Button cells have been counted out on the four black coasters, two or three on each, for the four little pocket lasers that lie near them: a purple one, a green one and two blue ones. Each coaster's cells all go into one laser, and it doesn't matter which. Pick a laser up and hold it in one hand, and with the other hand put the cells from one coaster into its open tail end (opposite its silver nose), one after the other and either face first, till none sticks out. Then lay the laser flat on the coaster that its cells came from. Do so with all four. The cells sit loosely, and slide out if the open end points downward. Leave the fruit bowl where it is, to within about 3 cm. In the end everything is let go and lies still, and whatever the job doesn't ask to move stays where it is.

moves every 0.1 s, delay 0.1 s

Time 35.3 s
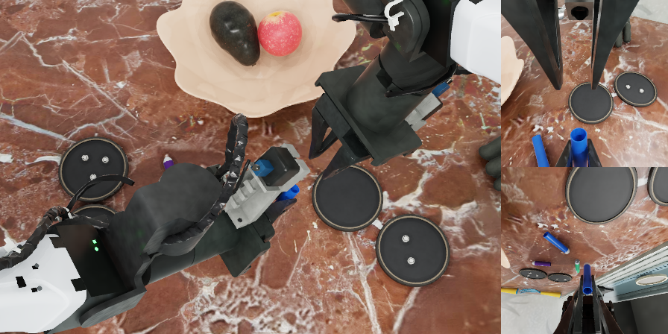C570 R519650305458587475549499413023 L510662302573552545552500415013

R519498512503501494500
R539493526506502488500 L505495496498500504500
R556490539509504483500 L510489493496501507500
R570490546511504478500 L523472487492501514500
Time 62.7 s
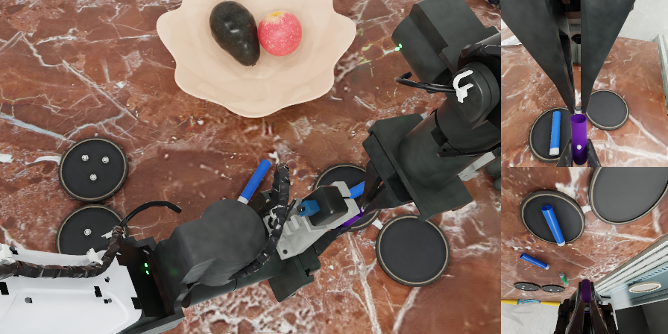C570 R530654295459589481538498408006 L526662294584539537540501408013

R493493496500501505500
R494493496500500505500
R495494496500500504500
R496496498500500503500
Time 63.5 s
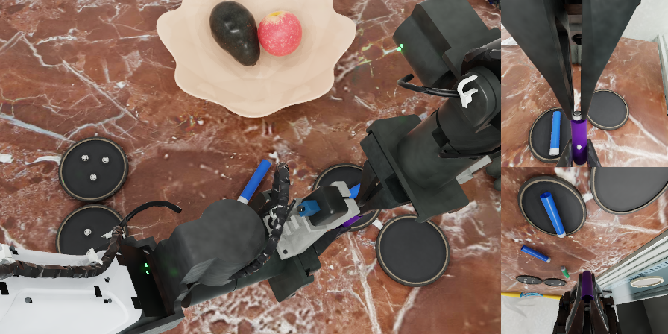C570 R528652294455587481538499407006 L526662294584539537540501408013

hold
R501500500500500500518
R501501500500500500518
R501501500500500500510
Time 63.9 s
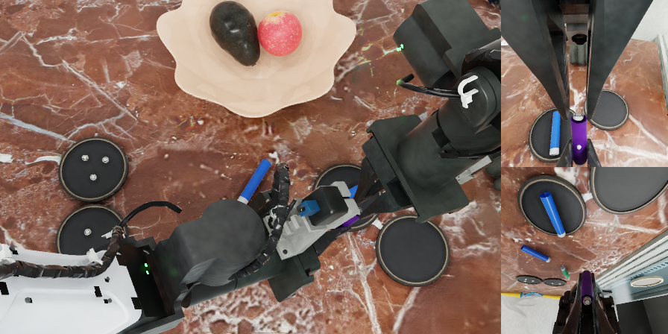C570 R529652294455587481538499407023 L526662294584539537540501408013

hold
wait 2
R506496503
R513492506
R520488509
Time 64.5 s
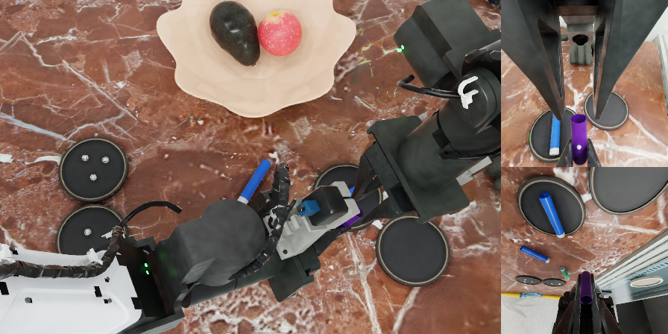C570 R531652295455587481537499407023 L526662294584539537540501408013

R523484511
R515486507
R508491502500497500500
R503496498499496499500
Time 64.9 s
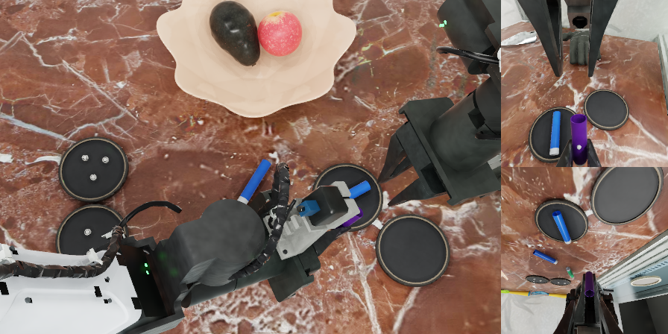C570 R536649297454587482536500407023 L526662294584539537540501408013

R501497499
R500496501
R500497502
R500498501
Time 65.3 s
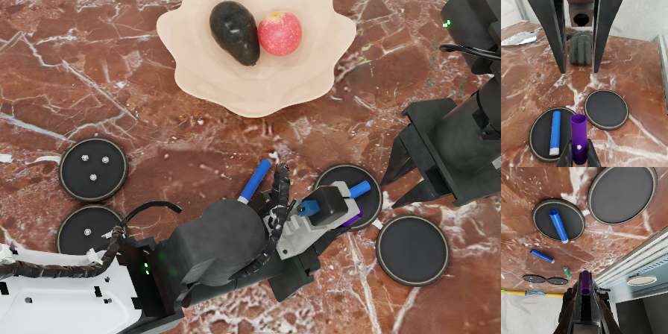C570 R536648297454587482537501407023 L526662294584539537540501408013

hold
R501502499
hold
hold
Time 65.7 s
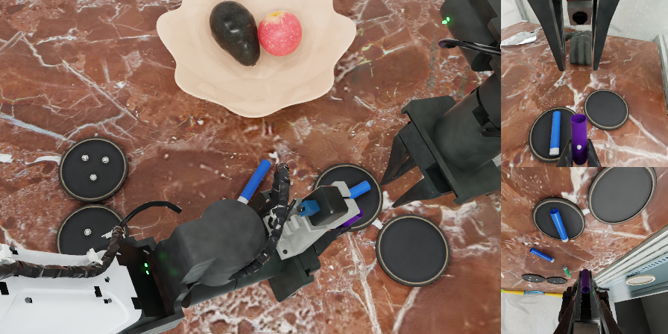C570 R536648297455587481538499408023 L526662294584539537540501408013

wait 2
R499501508503498496500
R499502516505495493500
R497504534511488485500 L504502499498500505500
R498506547515482478500 L508504498496501510500
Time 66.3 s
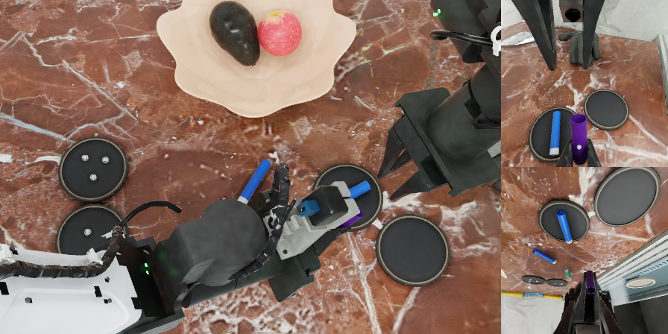C570 R534648304464592483545501411023 L526663294583541537540501408013

R499507556519478473500 L517507497491502521500
R502508559521477470500 L522509494488503530500
R508507546517481473500 L523515490485503539500
R511506535514485477500 L515529486482504547500
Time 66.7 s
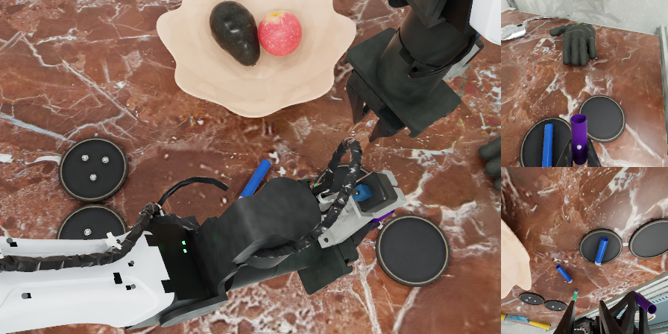C570 R531650321489599495564503423023 L540657294576558530536501407013

R513504518508492484500 L505546484480503555500
R512501509505496490500 L495551482479503558500
R508500504503498494500 L488551483480502554500
R506500503502499496500 L483548484482502550500
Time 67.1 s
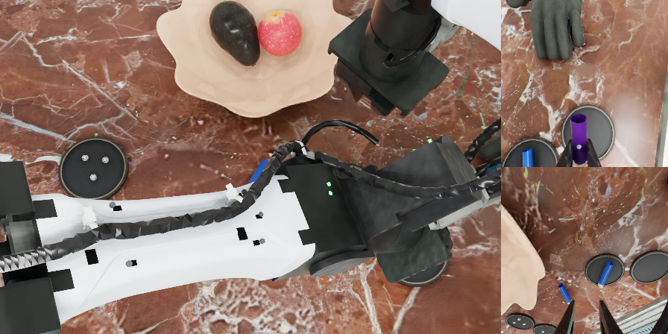C570 R533651324498600499568500427023 L551665293550585517532501405013

R504500502502499497500 L475543485486501541500
R503500502 L471536487489500532500
R502500502 L467523486492500524500
L474510489495500516500
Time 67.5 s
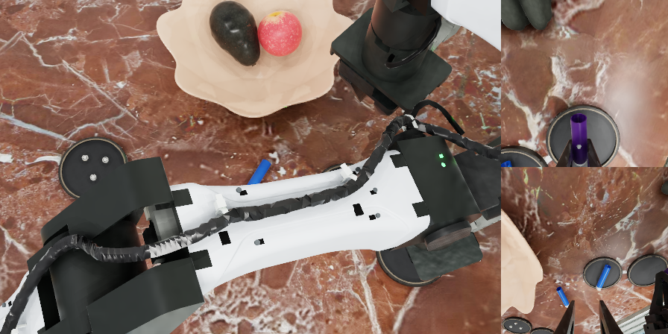C570 R534651324500600500569499427023 L550676292523597508531501405013

L480503491497500511500
L484501493497500508500
L486502493498500507500
L488501494498500506500
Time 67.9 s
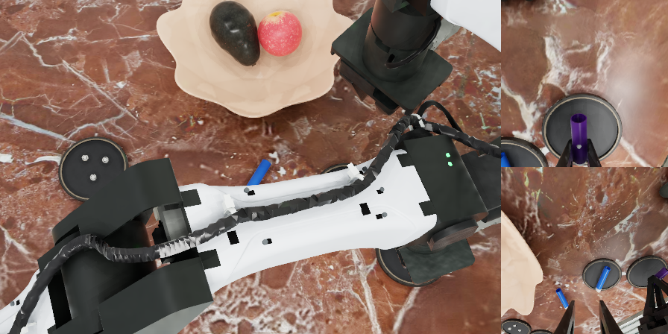C570 R535651324501600500569499427023 L548676291520598507531501405013

L489501495498500506500
L492501496498500504500
L494502498499499503500
L495504499
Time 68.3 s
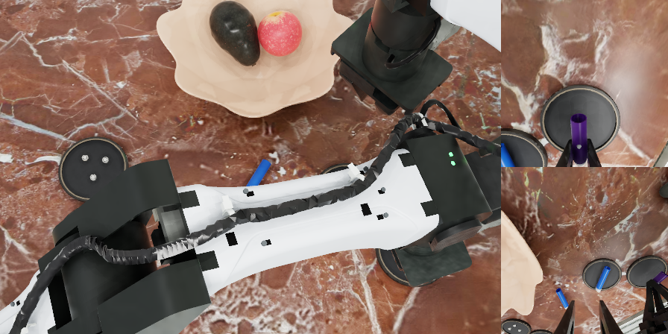C570 R535651324501600500569499427023 L546675290517598506530501405013

L497503499
L498503499
L499503500
L499503500
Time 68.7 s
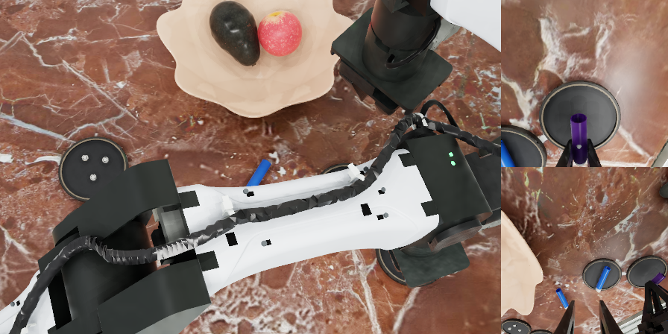C570 R535651324501600500569500427023 L545676290516599506531500405013

L499503500
L499502500
L499503500
L499502500
L500502500
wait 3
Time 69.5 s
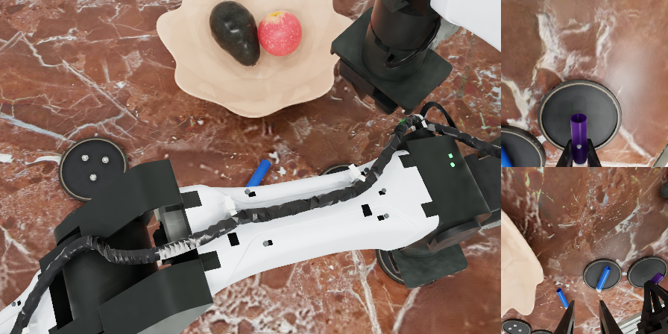C570 R535651324501600500569500427024 L545676290515599505531500405013

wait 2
L500504501500500501500
L500508501499500503500
L500510501
L500509501
L501502502
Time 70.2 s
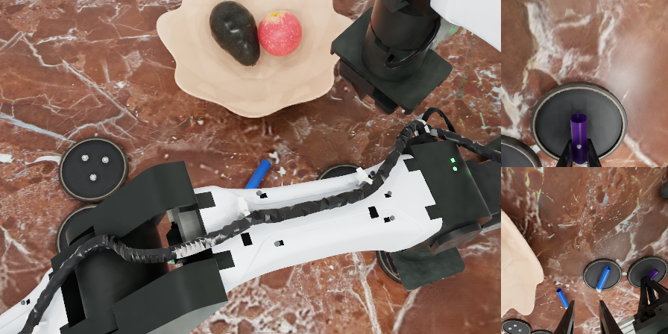C570 R535651324501600500569500427024 L545681289512599504531500405013

L502500502
L502501502
L501503502
L501502502
L501503502
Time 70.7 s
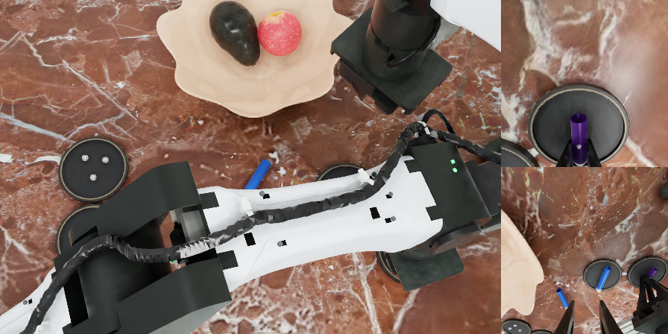C570 R535651324501600500569500427024 L545681290512599504531500405013

L500502501500500500518
L500502501500500500517
L499502501500500500511
L499502501
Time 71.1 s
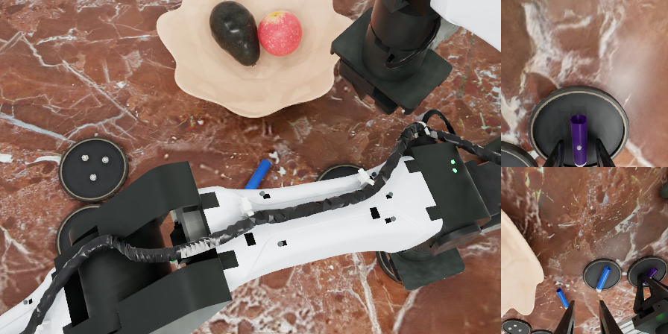C570 R535651324501600500569500427024 L545681290513599505531500405029

L498502501
L498502501
L497493500
L495484499
L488468497
L480451496500498501500
L463447495500494501500
L451445495500489499500
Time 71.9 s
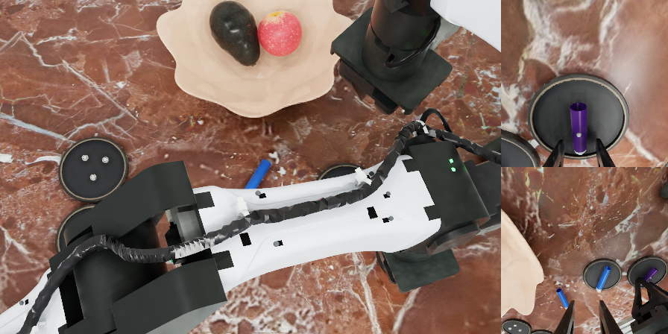C570 R535651324501600500569500427024 L538676287509600503533500406029

L434455495500484499500
L426466498500479499500
L423475500501476499500
L425478501502475498500
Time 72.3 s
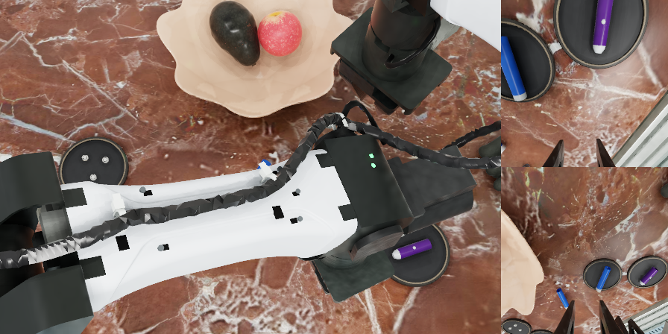C570 R534651324501600500569500427024 L514669284503600502547501412029

L431479505502476497500
L434480509502476497500
R496501497500495500507 L442482528502477497500
R493502495501490500507 L447485542501478498500
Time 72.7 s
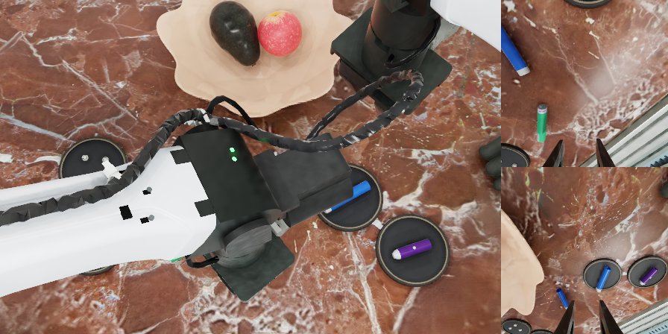C570 R534651324501600500569500428027 L491666286502600503567501426029

R484504490502476500500 L449487557500480500500
R479507486503466500500 L448489560499482501500
R475507483504457500500 L449488561498485501500
R473505483505452501500 L453487563497487501500
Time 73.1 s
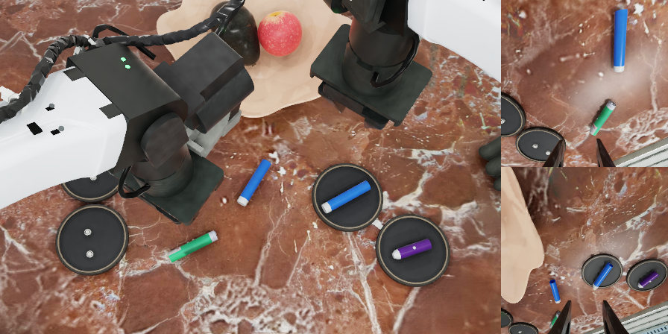C570 R527654319501600500590499456030 L472664310500600503586501450029

R472502485506450501500 L455488561497488500500
R472500486507448501500 L455489558497488500500
R472501486508448501500 L465490542497492500500
R473502486508448501500 L475490530497495500500
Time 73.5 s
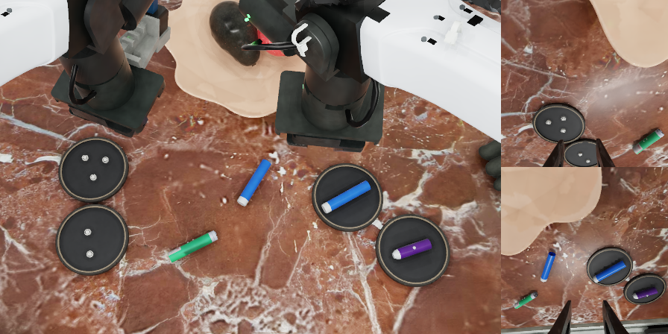C570 R517657313499600502600501506030 L458664330498600501594502465029

R473502486508448502500 L488490512
R472501487508448502500 L496490502
R472501487507447503500 L499490498
R471502487506447504500 L500491499
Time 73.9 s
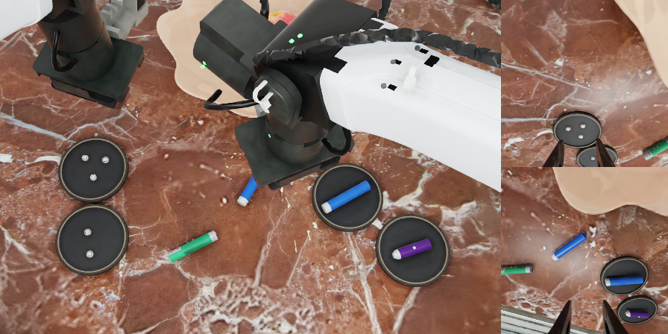C570 R508658308495600505583502555030 L456664332498600499594502465029

R470504486505447505500 L500491500
R469506484503447505500 L500491501
R468509482502447505500 L500492501
R466512481501446505500 L500495500
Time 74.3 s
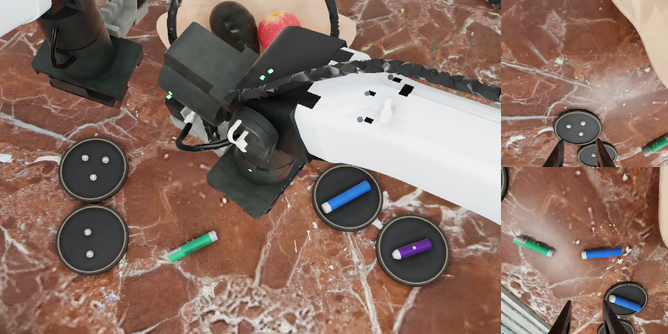C570 R499659303489599503545502589030 L456662332498600499593502465029

R465512482501446505500 L499497499
R463509482501446506500 L500498499
R461506483501446507500
R461505482500446508500 L500498501
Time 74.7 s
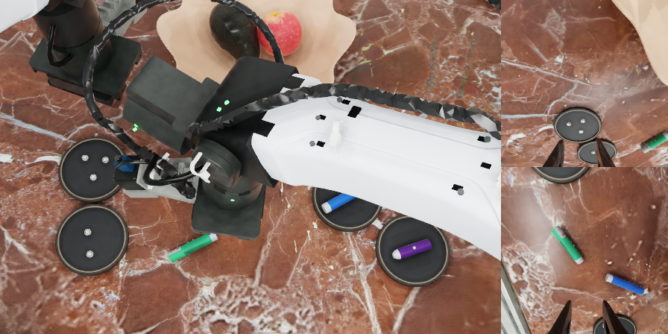C570 R488663298486599496493503600030 L456662332498600498593501464029

R468511484500454506500 L500498501
R476517486499461505500 L500498501
R486514491499475503500
R490508496499485503500
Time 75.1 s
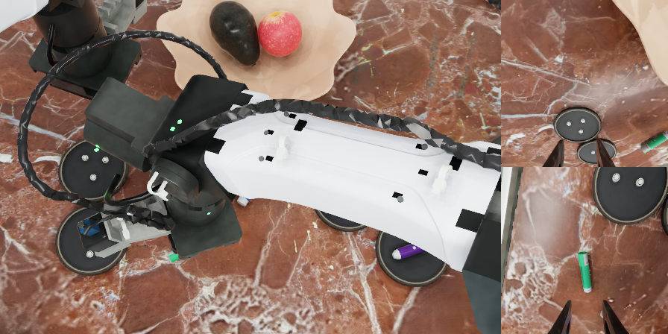C570 R482668294486599490459503591030 L456662332498600498594501465029

R492501499499493503500
R492498499499496503500
R493499499499498503500
R494500499499498502500
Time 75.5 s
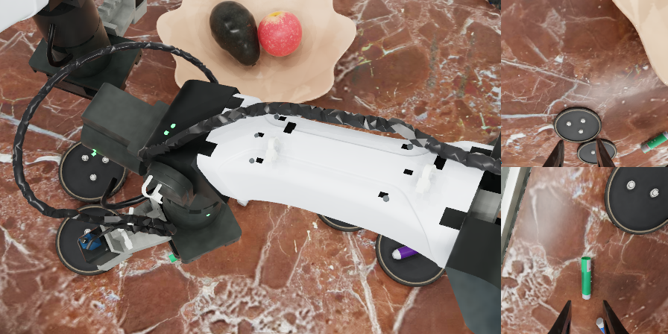C570 R481667294485598490456502590030 L456662332498600498594501465029

R496501499
R497501499
hold
hold
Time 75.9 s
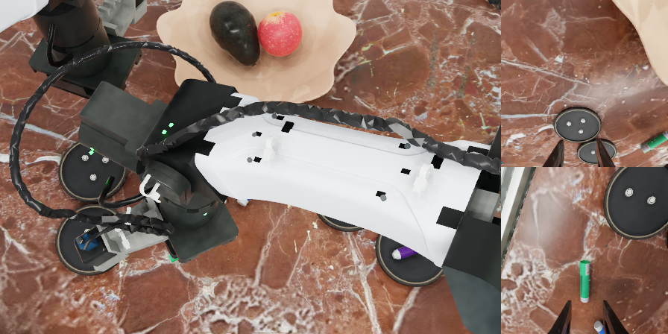C570 R480667294484598489454503589030 L456662332498600498594501465029

hold
hold
R500509500
R500518500
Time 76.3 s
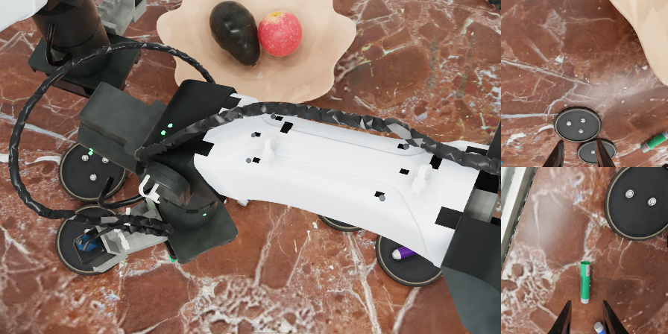C570 R480667294483598489454502589030 L456661332499600499594501465029

R501518500
R504515498
R504509498
R504506498
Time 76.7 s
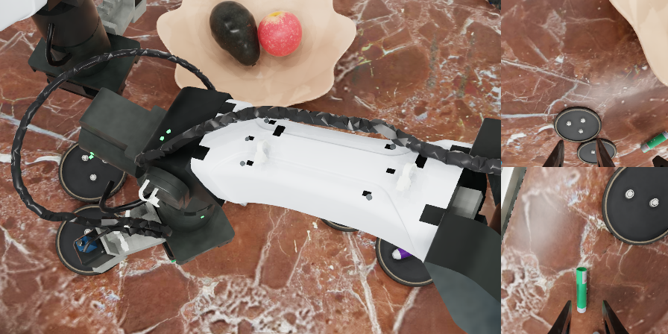C570 R479671294482598489454501589030 L456661332499600499594501465029

R505506498
R506506498
R506505498
R504503498
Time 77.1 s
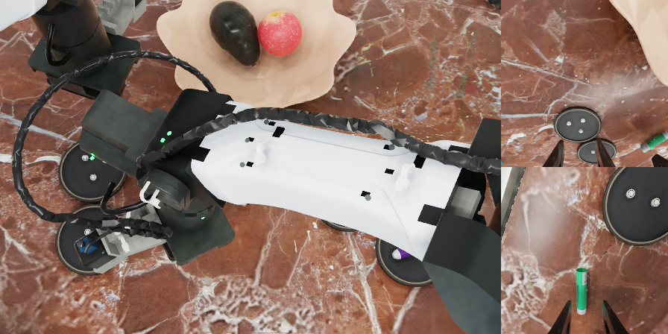C570 R479672294483598489454502589030 L456661332499600499594501465029

R502501500
hold
hold
R501509498
R500519497500501500500
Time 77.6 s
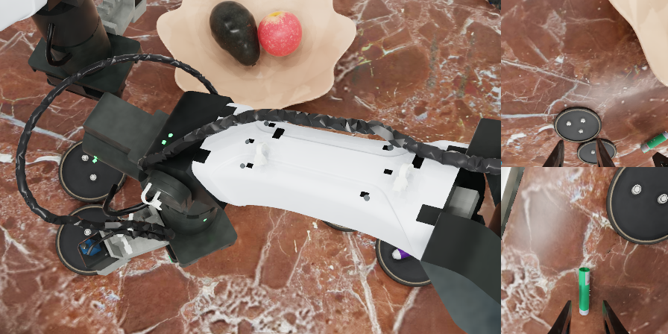C570 R480673293484598489454503589030 L456661332499600499594501465029

R500523497
R497522499
R495516501
R494512503
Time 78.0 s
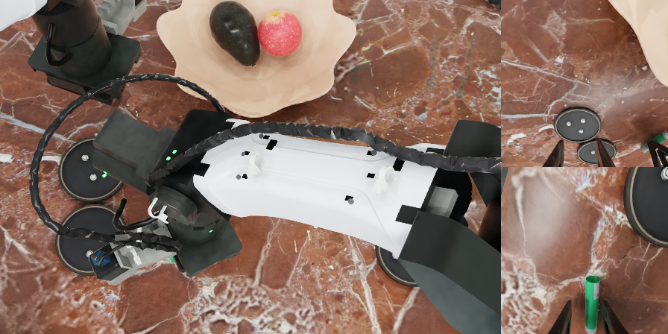C570 R481680292485598488454504589030 L456661332499600499594501465029

R495507502
R496505502
R496505502
R496505502
R496505502
R496505502
R496505502501501501479
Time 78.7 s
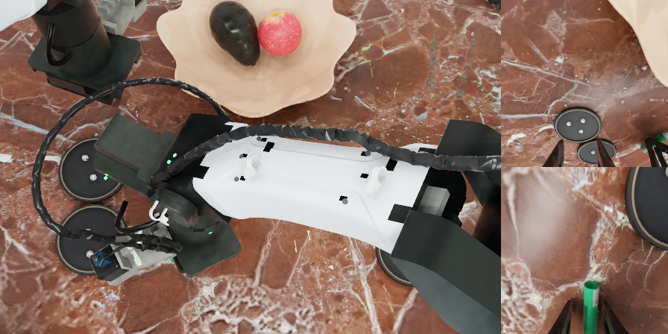C570 R481680292485598488454504589030 L456661332499600499594501465029

R496505502501501501479
R498505501500501500489
R500505500500501500495
R500504500500501500495
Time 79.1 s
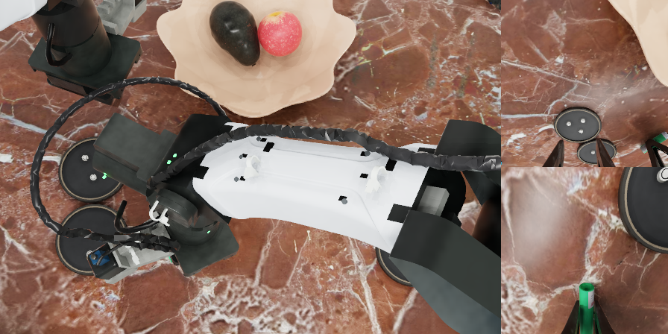C570 R480680293483598489454502589014 L456661332499600499594501465029

R500504500500501500495
R502498498499500499504
R503491497
R479469506502501513500
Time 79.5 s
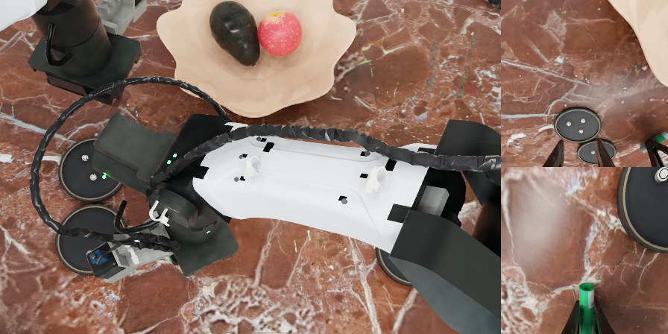C570 R479680293483598489455502589014 L456661332499600499594501465029

R454447514505503527500
R451433519506509540500
R455421523508516549500
R472419522507522552500
R480422525506527553500
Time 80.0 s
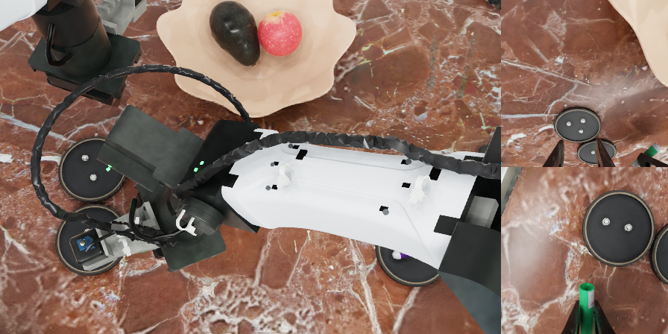C570 R473669295448585500472483595014 L456661332499600499594501465029

R484424527505530555500 L499501495500495500494
R486421527504531557500 L498502490500490500494
R489419526503533558500 L496506477500478500500
R494416527503535559500 L494510465499468500500
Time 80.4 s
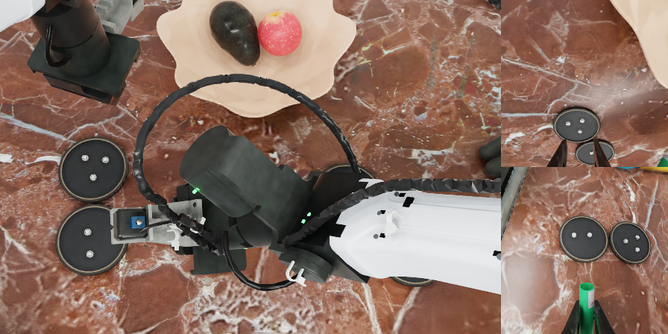C570 R477665297423561519509480598014 L455662329499600500597501476024

R498436517498532550500 L493513456498459500500
R502457506492527542500 L494513456499454500500
R499470500491519531500 L495514455500451500500
R497481500492514522500 L495515455500449500500
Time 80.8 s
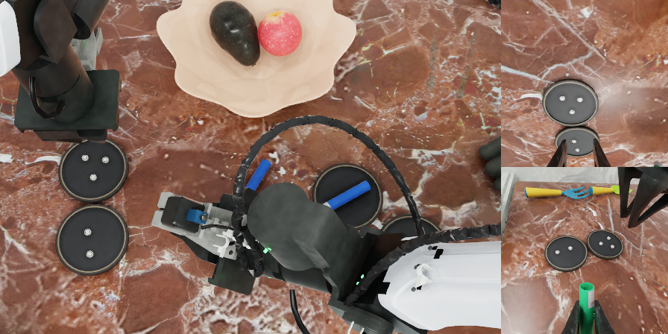C570 R480665294416544532533493594014 L453664316499600499599501512024

R494476506496510517500 L495516455499447500500
R492470510500507515500 L494516456499447500500
R491466512503506514500 L493516456498447500500
R492468511504505512500 L493516455498448500500
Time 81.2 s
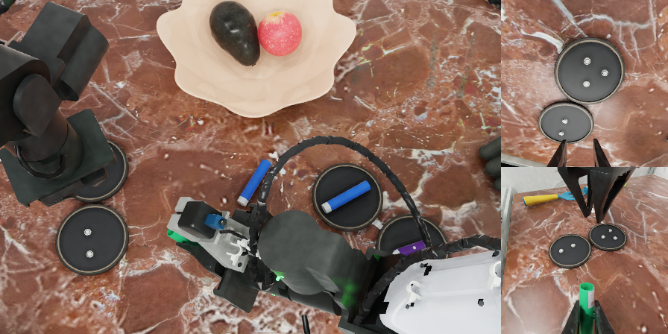C570 R480666293416541534538502592014 L450667301500600501578500562024

R493471511504504510500 L494520463497457500500
R493472510505504510500 L495524469497465501500
R493474508504503509500 L496527481496477501500
R494477507504502508500 L498528487497486501500
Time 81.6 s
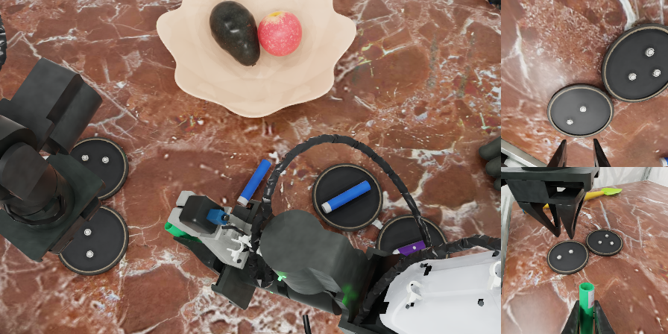C570 R480663295415537537541502591014 L449672294500600501555499583024

R495482505503501505500 L499520493497492501500
R496486503502500504500 L499515493497496501500
R497490502 L499511493496498502500
R498495501 L498511490495499502500
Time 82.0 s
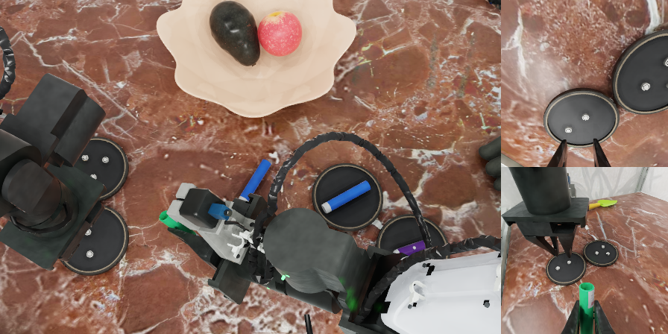C570 R479659295414532539541502591014 L450674295502600503551496586024

L497511489494499503500
L496511488494500503500
L496509489495500502500
R500502499 L497505492497500502500
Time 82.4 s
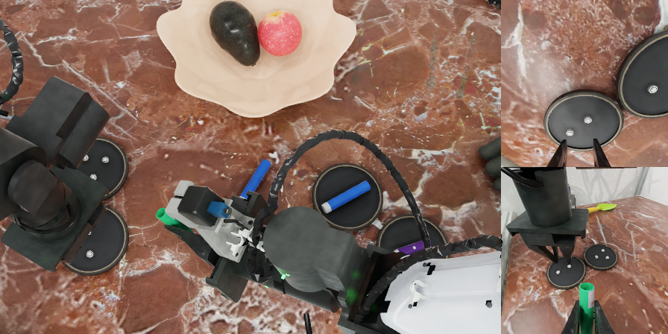C570 R478659296414532539541501591014 L449676293500600499551501586024

R500502499 L499502497
hold
hold
R500502500
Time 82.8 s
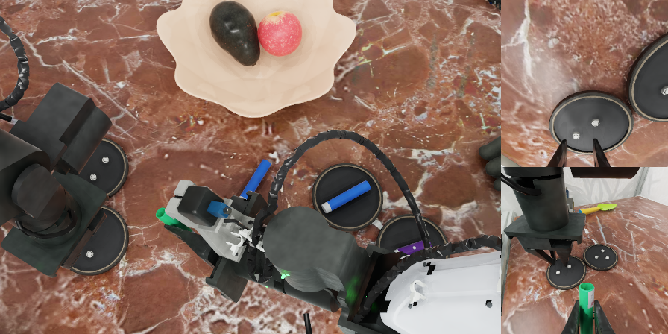C570 R478659296413532539541501591014 L449676292499600498551502586024

R500502500
R501502500
R501502499
R501502499
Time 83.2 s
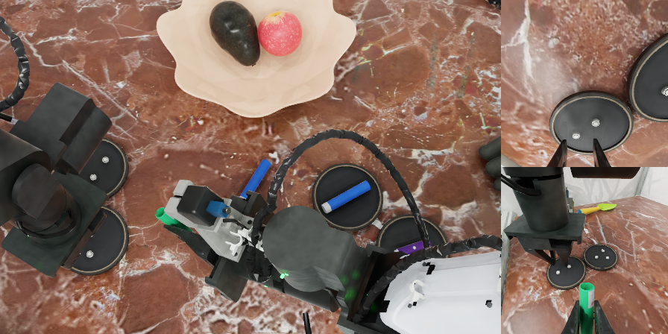C570 R478659296414532539541501591014 L449676292499600498551502586024

hold
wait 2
L503503496
L507506493
L507508494
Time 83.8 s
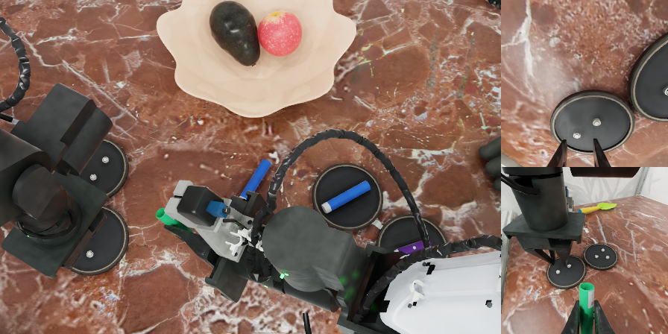C570 R478659296414532539541501591014 L450677291499600498551503586024

L504509498
L502507502
L501506503
L501506503
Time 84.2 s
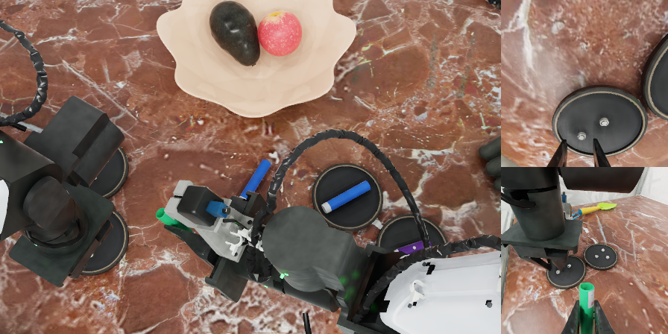C570 R478659296414532539541501591014 L450679289498600497551504586024

L501506502
L501506501
L501505501
L501504501
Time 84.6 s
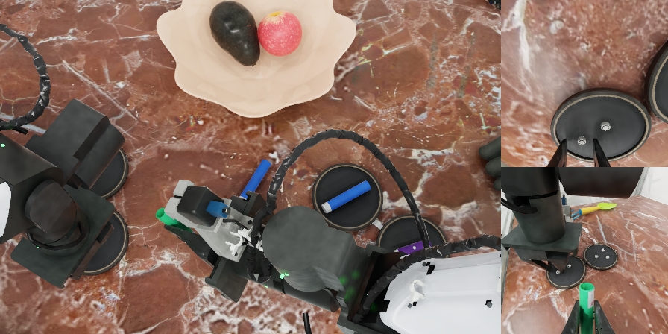C570 R478659296414532539541501591014 L450680289498600497551503586024

L501503502
L501502502
L501502502
L501502502
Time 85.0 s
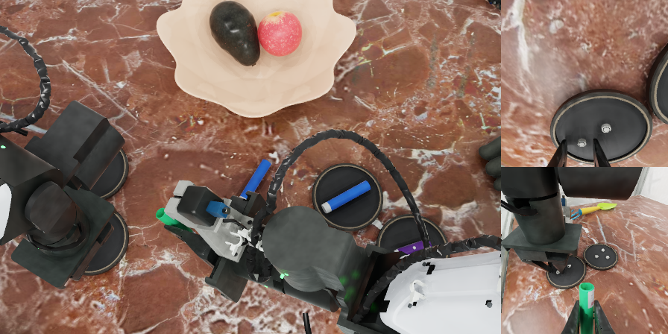C570 R478659296414532539541501591014 L450680289499600497551503586024

hold
hold
hold
hold
